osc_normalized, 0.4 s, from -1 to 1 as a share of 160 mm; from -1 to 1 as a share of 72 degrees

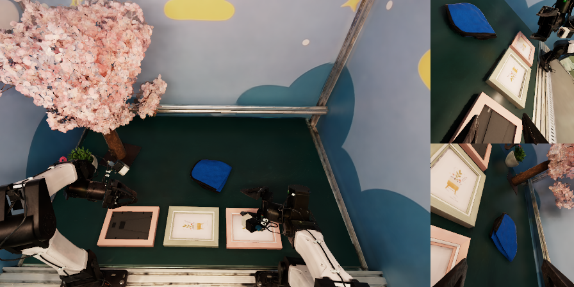R 224 -176 121, 44 84 -32, 57 2 82, 84. L 242 212 121, 6 -89 -46, -73 -35 59, 49. Camera -130 -75 868, 64 0 -77, 1 -100 0

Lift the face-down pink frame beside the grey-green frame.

[-0.036, 0.136, 0.092, 0.030, -0.191, 0.136, -0.81, 0.023, 0.095, -0.161, 0.095, -0.151, -0.139, -0.03]
